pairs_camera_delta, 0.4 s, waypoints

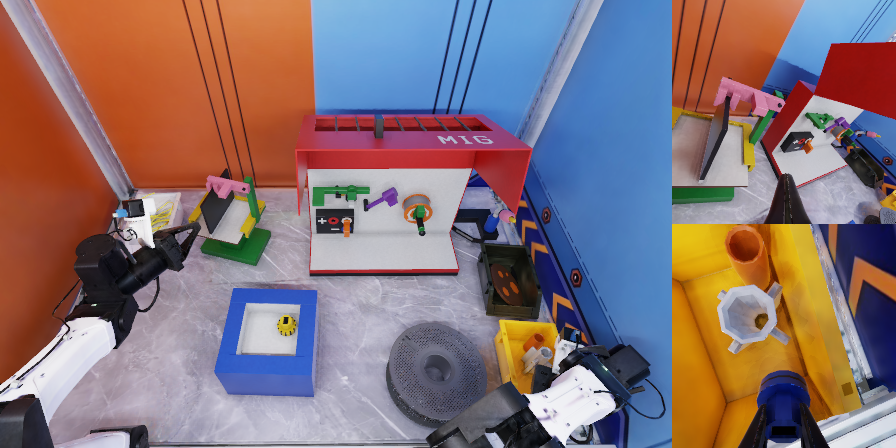R 423 330 778, 19 37 91, 93 24 -29, 24. L -283 9 785, 57 -57 59, 74 4 -67, 0. Camera 873, 0 -65 -76

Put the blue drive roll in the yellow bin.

R: position x=-10 y=+11 z=+16 rotation rx=-0.1 ry=-3.1 rz=+2.2 grip=-10 | L: position x=+0 y=+2 z=+2 rotation rx=-0.8 ry=+0.1 rz=-0.2
